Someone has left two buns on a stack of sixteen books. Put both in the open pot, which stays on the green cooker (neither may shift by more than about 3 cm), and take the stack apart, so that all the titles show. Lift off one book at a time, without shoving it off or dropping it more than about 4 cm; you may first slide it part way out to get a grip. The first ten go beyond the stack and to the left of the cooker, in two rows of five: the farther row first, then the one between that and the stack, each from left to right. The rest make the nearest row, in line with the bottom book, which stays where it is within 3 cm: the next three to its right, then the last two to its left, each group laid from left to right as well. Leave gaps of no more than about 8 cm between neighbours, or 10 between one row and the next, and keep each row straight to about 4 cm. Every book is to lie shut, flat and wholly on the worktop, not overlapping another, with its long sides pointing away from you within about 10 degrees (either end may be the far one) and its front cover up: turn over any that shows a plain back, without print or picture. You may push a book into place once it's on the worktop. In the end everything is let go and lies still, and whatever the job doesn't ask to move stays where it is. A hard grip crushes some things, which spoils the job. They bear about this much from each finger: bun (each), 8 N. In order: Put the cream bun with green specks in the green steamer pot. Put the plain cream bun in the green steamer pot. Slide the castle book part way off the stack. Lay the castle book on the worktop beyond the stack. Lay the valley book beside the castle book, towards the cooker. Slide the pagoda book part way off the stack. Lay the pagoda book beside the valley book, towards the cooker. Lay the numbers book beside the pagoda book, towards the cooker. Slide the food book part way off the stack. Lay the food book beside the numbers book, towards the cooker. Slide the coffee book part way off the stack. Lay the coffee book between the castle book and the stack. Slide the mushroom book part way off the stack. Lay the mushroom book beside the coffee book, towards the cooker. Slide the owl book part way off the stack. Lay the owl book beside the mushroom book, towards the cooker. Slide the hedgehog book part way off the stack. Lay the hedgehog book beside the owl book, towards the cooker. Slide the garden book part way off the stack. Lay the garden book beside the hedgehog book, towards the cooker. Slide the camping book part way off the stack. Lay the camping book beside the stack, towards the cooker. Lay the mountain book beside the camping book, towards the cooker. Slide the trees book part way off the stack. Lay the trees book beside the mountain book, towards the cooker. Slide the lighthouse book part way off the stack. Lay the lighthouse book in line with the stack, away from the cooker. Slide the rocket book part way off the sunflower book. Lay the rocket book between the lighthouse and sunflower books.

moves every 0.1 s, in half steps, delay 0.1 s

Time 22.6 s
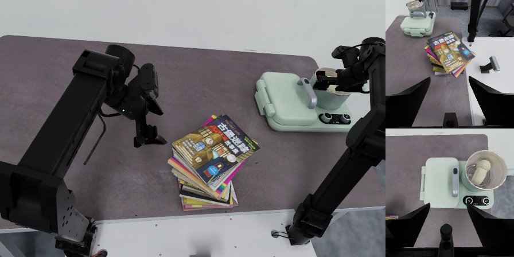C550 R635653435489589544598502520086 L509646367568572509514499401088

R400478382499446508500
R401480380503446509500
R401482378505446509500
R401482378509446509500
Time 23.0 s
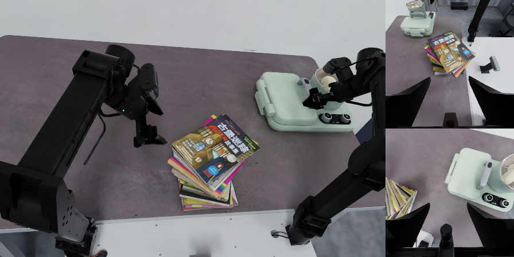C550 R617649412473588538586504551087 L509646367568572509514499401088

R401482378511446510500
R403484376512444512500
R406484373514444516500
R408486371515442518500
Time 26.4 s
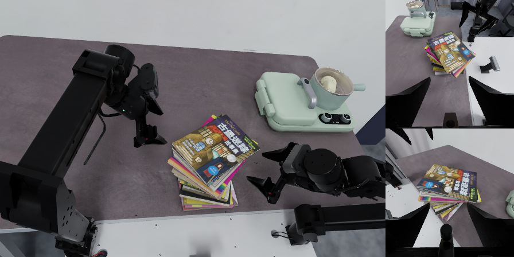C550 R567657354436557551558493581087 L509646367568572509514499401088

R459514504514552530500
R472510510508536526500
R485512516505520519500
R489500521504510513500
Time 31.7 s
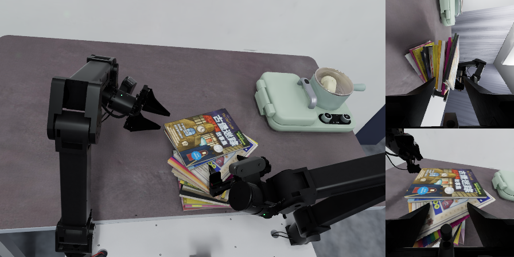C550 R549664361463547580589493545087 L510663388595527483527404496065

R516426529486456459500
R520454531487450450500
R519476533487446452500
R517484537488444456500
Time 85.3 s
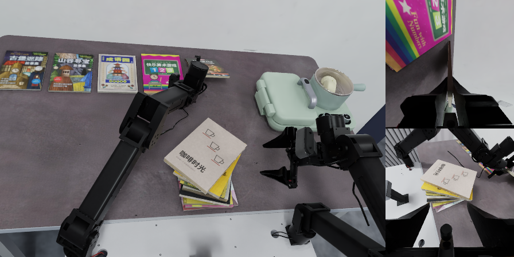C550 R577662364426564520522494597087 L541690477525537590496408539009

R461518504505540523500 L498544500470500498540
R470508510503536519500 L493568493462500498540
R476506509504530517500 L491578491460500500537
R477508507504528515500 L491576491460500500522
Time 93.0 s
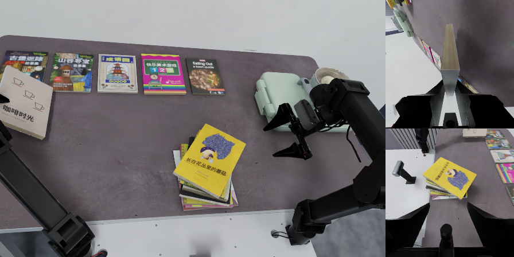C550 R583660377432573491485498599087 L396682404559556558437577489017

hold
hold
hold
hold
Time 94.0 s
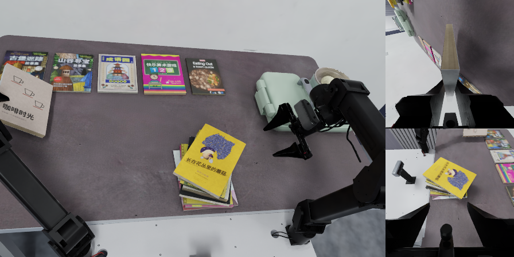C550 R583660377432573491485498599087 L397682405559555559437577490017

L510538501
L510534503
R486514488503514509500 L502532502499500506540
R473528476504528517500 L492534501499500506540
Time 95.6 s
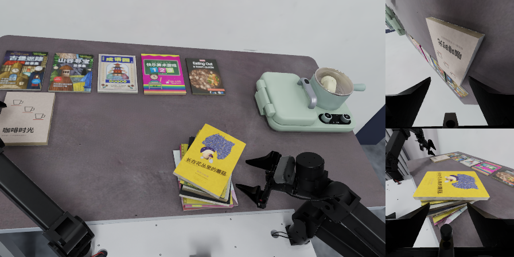C550 R567678361420545539543498590087 L387695404555557561433574492087

R496502512504504503500 L645500489469538493500
R492512513504504503500 L650506484469538491500
R486510514 L641510474473534494460
R481500517 L640510472475534494460
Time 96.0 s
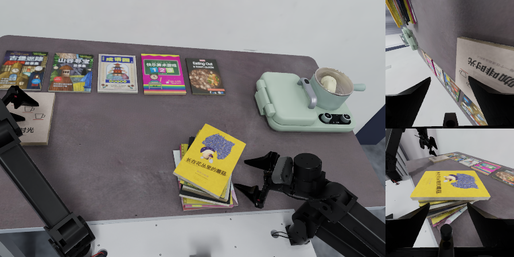C550 R566679362420545540544498590087 L410692405569558544438578495087

R475492521504508503500 L639510474479536495471
R468492522504510503500 L638510472481536493490
R473492520504512503500 L638506468481534491500
R479488517503514505500 L639502466481534491500
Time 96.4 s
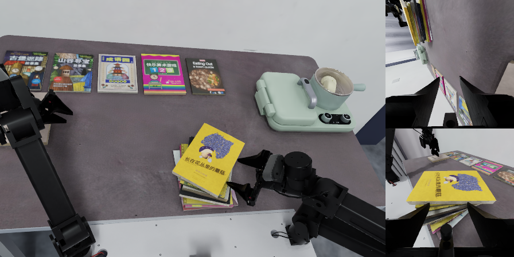C550 R561680363421546540545498589087 L439691402581554523445583498046

R482488515503514505500 L639500464483534491500
R481488517503512505500 L639498462485532490500
R481488517503512505500 L638496458487530490500
R480488515503512505500 L636496457487530490500
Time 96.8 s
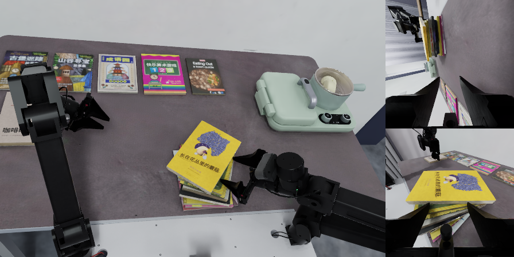C550 R557680365423546545549498587087 L470688398590544500456590503045

R480488513503512505500 L636496457489532490500
R482488513503512505500 L634498457491530491500
R493492509503510505500 L634496455494530489500
R503498505503508505500 L632496455494528489500
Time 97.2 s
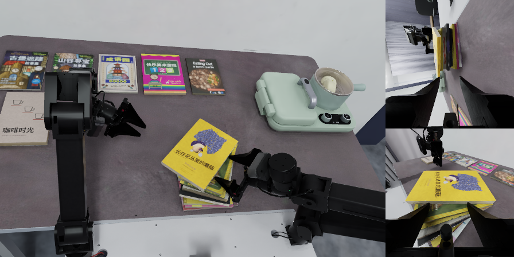C550 R553680366425546548553497585087 L498685392593532483468595506045

R510504501501506504500 L611500458495524491500
R510508499 L588506463497520493500
R506508501 L542512476498512500500
R506506503 L511518483497508506500
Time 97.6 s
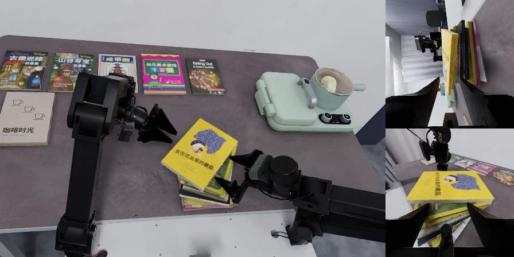C550 R554681366425543550554498584087 L520682387593522471480598508045

R504506503 L492520489497506510500
R504508503 L492520489497506510500
R504508503 L492518487499506510500
R504506503 L492516489499506510500
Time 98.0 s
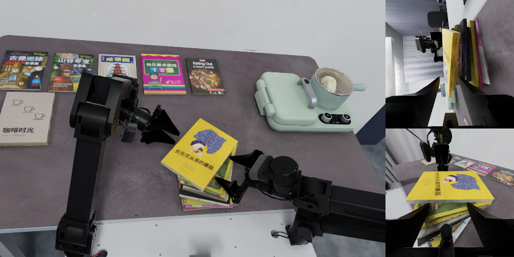C550 R554681366425543550555498584087 L521682386593521471480598508045

R504506503 L494514489499506508500
R504506501 L497508493
R504506501 L499504496
R504506501 L498502498
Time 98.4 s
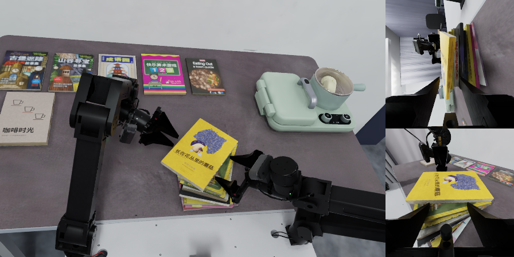C550 R554681366425543551555498583087 L520683385592524469477597508045

R504506501
R504506501
R504506501
R502506500
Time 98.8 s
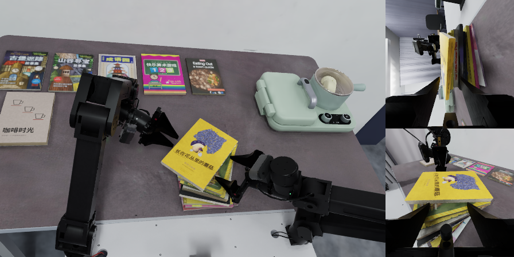C550 R554681366425542551556498583087 L520684385592524468477597507045

hold
L521500493500498498500
L543500486499498496500
L559496483499498494500
L559492484499496494500
L535480495499496492460
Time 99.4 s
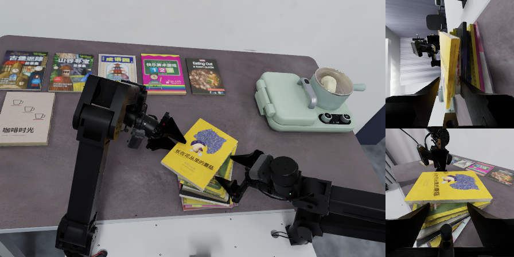C550 R554681366425542551556498583087 L526685382592524468478597507045

L512468504497498491460
L497460506495498491469
L495460503497498493485
R507490493 L482446499497498495486
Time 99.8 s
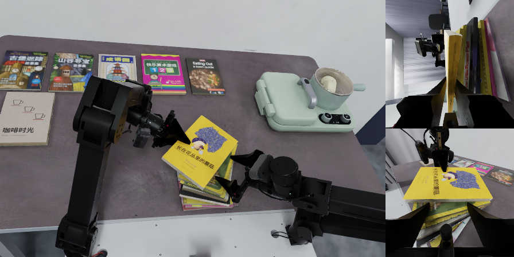C550 R554681366426542552556498583087 L530680381593520468481598507015

R516478488 L470426498499498496486
R525472498499486492500 L426444521500482500487
R529466510498472488500 L390468548504466501487
R527458512500458486500 L367492565507460505487
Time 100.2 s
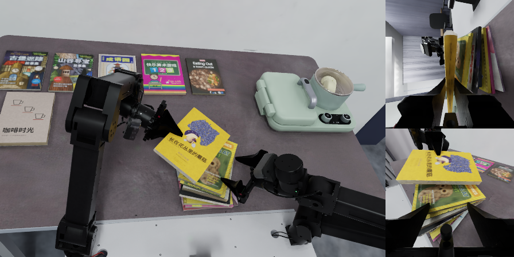C550 R560680367428550548554498584087 L519672383594522473478598505013

R521452509502450486500 L365502563507462509490
R521450511506450487500 L372504558504466511490
R522452513508450489500 L370508560504466513490
R524454514508450489500 L368514555504468513490
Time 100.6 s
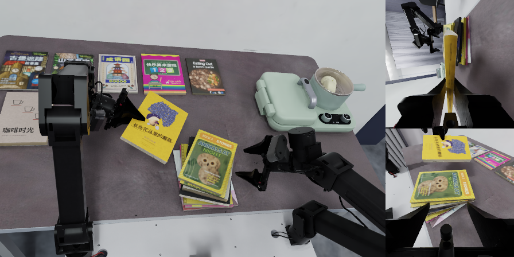C550 R567676370426562527534499594087 L492675395595532497468595502013

R524456516508450487500 L369518553504468515490
R526456518510450487500 L369520551506468515490
R530460519510452487500 L367520553506468515490
R530462519508452487500 L365522553508468515490
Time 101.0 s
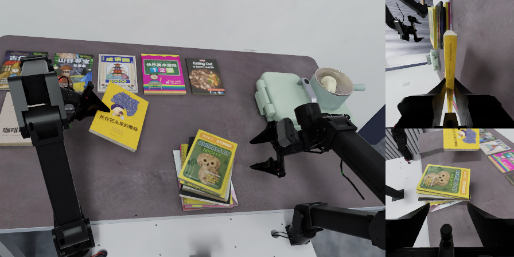C550 R573671373429570508511501599087 L469680403590542513457590498013

R532462519506454487500 L365522551510468514490
R518474513509470491500 L386514544511472510490
R505486505510484498500 L408508537509476505490
R497490508512492502500 L454498525508486501490
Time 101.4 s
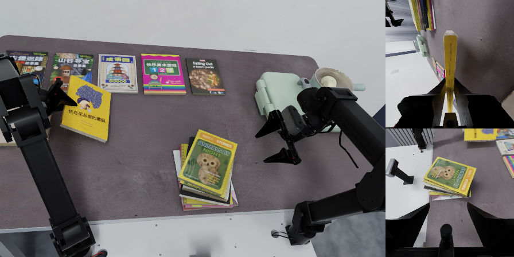C550 R579667376436576489487503599087 L440687412579553532447584492013

R496490512512496504500 L486490514507494497490
R494488513512496504500 L504484511505498495490
R494488513510496503500 L507484509505498495490
R495492509508498503500 L507486509505498495490
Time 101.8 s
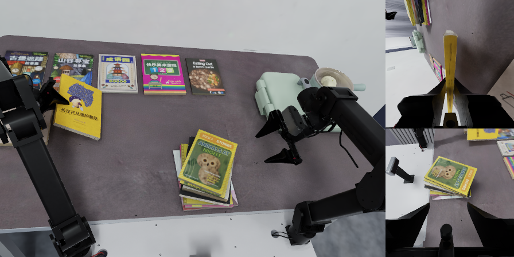C550 R579666376436577490486501599087 L436688413576554535445583490013

R495496505 L507486509505498495490
R497496504 L505486509505498495490
L503488509505498495490
L501490504
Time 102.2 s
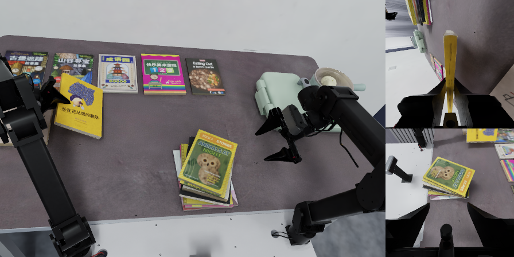C550 R579666377436576491485499599087 L436688413577553536446584491013

L502496502
hold
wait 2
L504514501
L508528501
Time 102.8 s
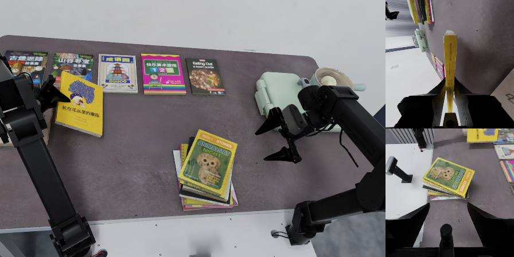C550 R579665377436576491485498599087 L436687414577551537448585492013

R486514488502514512500 L510538501
R473528478502526525500 L510540503
R465534477504534531500 L506534503499500510540
R462534482503538533500 L502530502497500518540
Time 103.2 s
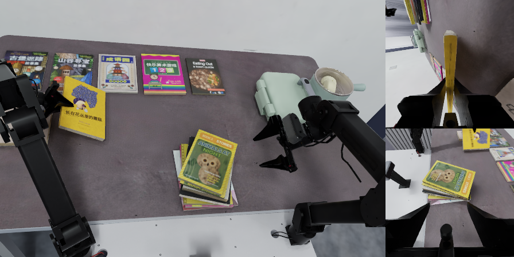C550 R577668373430571496492497600087 L438692414578551537448585492013

R462532484503538533500 L496528499496500524540
R462530486503538533500 L492534497496500528540
R464528487503540533500 L491538495494500529532
R465526489503542533500 L491538495493502531518
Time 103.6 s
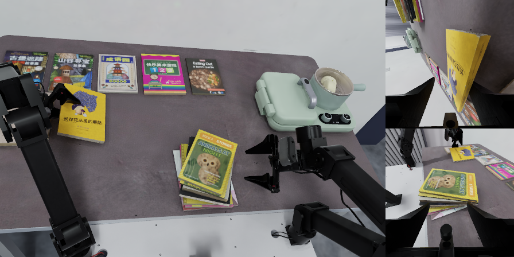C550 R569677366417554516517495599087 L439695415572558538441580491076

R481512503501530522500 L473528494494502523505
R493496517500520512500 L457520492496500516500
R495500518501510504500 L445518490496500512500
R492514513502506500500 L445520486494502511500
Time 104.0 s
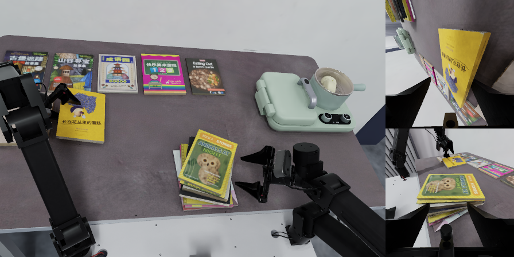C550 R566680365414544528530499595087 L436697415567563538435575490087

R486510514 L456504485495502509500
R481500517504504501500 L462488486495502509500
R472494522506506501500 L530492472490516499500
R466494525506506501500 L600504456483528489500
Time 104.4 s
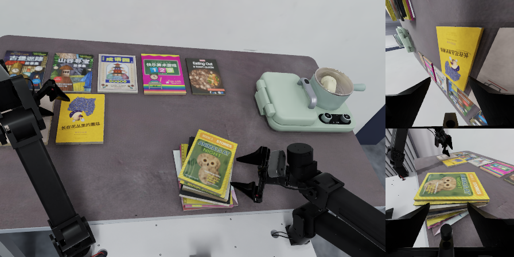C550 R562683365415545527530500595087 L430693414567563538435575491087

R470490526506506503500 L641506448482538483460
R475490521506506503500 L643500450485538482460
R477492517506506503500 L634500445487536482472
R479492517504506503500 L634502443487536482490
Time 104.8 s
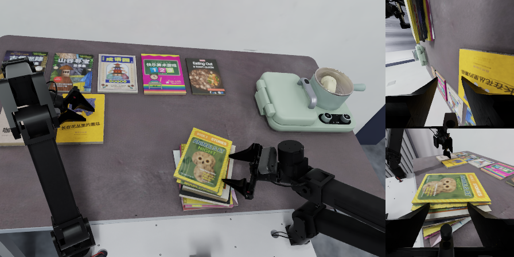C550 R558683367415545527530499595087 L453691408581555520444583496055

R481492519504506503500 L634500443489538482500
R479494519504506503500 L634500441490538482500
R479494519504506503500 L634498439492536483500
R479494517504506503500 L632496439492534483500
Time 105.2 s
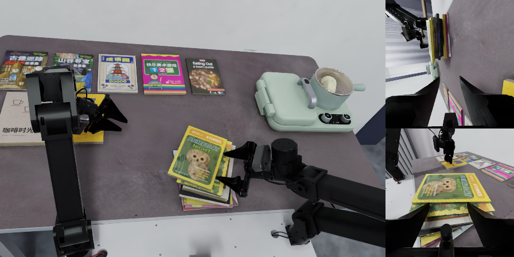C550 R554683369415545527530499595087 L480689399591541498459591501045

R492496513504506501500 L632496439495534481500
R505498507504506501500 L631498437495534481500
R511504506 L608502443496528485500
R514510504 L586506452496524489500
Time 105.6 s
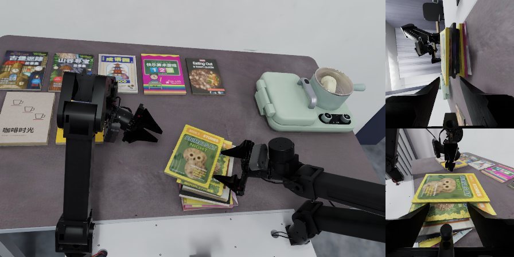C550 R551683370415544528530498595087 L508685389594526479475597505045

R507508505 L541510470498514498500
R505508505 L509514481499510504500
R505506505 L492516489501506506500
R505506505 L492516489501506506500
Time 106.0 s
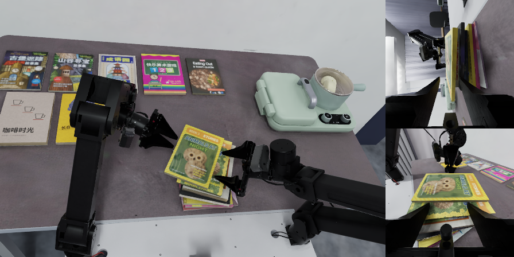C550 R552683370414543529531497595087 L520684385594518471483598506045

R505508505 L492516489499506508500
R505508505 L492516489499506508500
R505506505 L494514489499506506500
R505506505 L497510493
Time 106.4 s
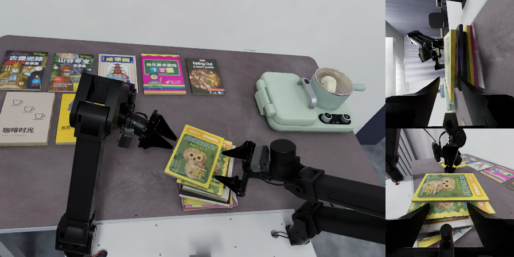C550 R552683370414542529531497595087 L519685384593520470481598506045

R503506505 L499506496
R503506505 L498504498
R503506505
R503506505
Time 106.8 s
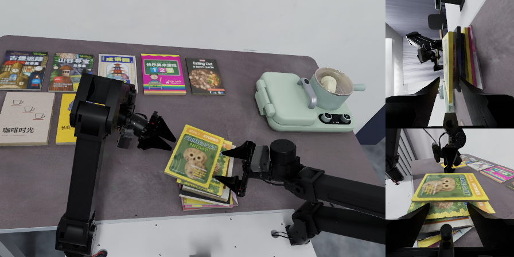C550 R552683370414542529531497595087 L519686383593521469480598506045

R503506505
R504504503
R504504503 L517500494502500502500
R504504503 L536500487501500504500
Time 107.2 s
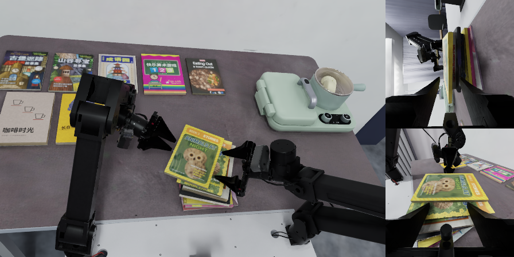C550 R552683370414542529531497595087 L519686383593521469480598506045

R502502502 L551498485503500505500
R502502502 L554498490503498505500
R502502502 L530488500500498498460
R502502502 L511476508497498491460
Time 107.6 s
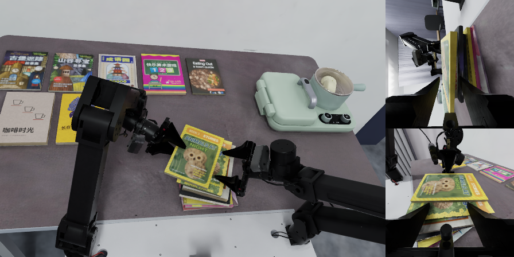C550 R552683370414542530531497595087 L526687379591525468476597508045

R502502502 L497470508496496487469
R502502502 L497468506496498487487
R510490499 L481454503497498493489
R519478497 L470432500499498496490
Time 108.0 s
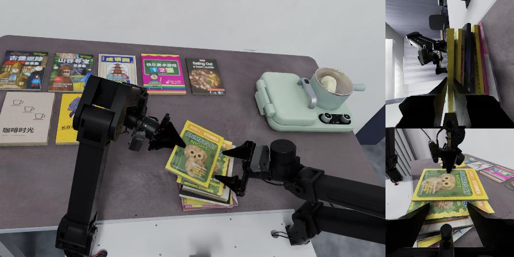C550 R552683370414542530532497595087 L527683380593520468481598506011

R529470496497486491500 L438446537497484504490
R533464499498470486500 L416468578497470508490
R531456495498458484500 L398492600496462514490
R530452490500452484500 L396498602492462515490
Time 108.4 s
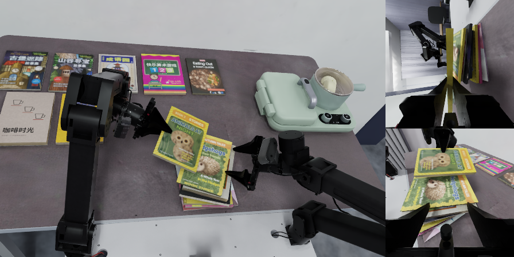C550 R561681374421555528532497595087 L513676389595524478476597502010

R530452490500452486500 L402512599495466519490
R529452492502454488500 L402520599498468524490
R529450496501456490500 L406534599504472531490
R528448500501458490500 L408542602507474533490
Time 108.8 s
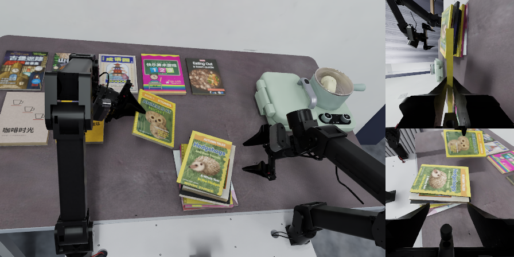C550 R569677375428568511513498599087 L495679405593536495463593494010

R528450502501458490500 L424540588510478530490
R532452505502460488500 L437530573509482524490
R514464502504474499500 L469508544506488511490
R494474499505486509500 L491496521506494503490
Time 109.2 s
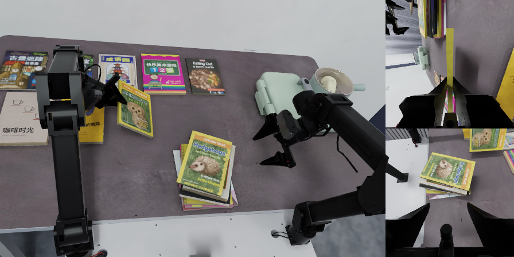C550 R579671377440579492488501599087 L478689421582557509444582491010

R482480501504494513500 L504488511
R481478505506498515500 L507486509505500495490
R481478507506498515500 L507486509505500495490
R479478507506498515500 L507486509505500495490
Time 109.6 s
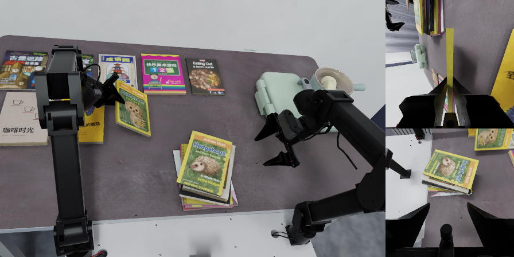C550 R580671376441580490485501599087 L476690422580558511442581490010

R481482505504498513500 L507488507505500495490
R488488502502500510500 L505490505
R492492501501500506500 L503492505
R496496501 L502496502
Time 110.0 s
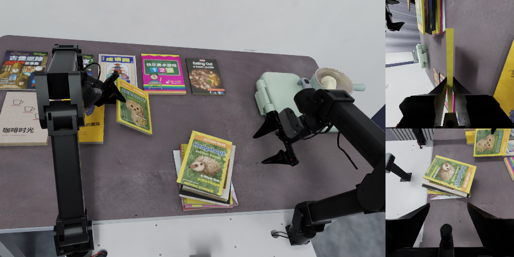C550 R578668376437577491485499599087 L477689423581557511444582491010

hold
hold
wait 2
L504512501
L508526501
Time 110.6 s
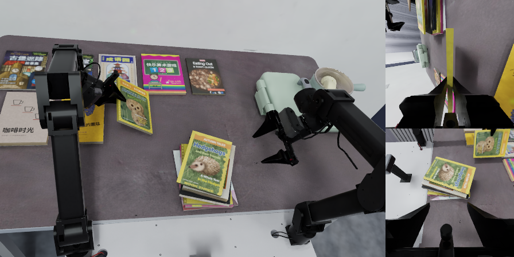C550 R578668376436577491485499599087 L477688423582556512444583492010

L510538501
L510540501
L506534501497498504540
L500524500495498505540
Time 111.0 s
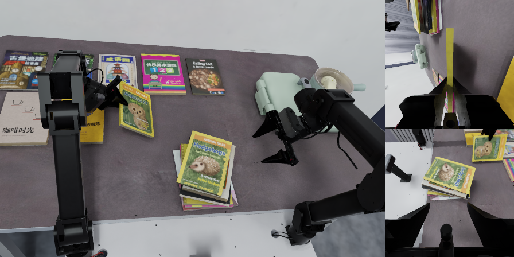C550 R578668376436577491485499599087 L479693423582556512444583493010

L496522499495498507540
L494524497496500512540
L492528497496500514535
L492528497496500514521
